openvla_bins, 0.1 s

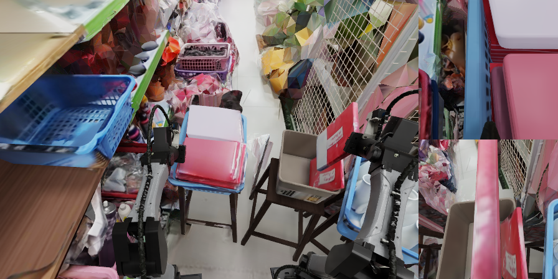R 475 3 694, 17 -23 96, 94 31 -9, 11. L -128 44 851, 13 -8 99, 99 10 -12, 0. Camera 1603, -3 -65 -76

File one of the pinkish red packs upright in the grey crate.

128 128 129 129 129 127 0 130 128 128 128 128 128 0
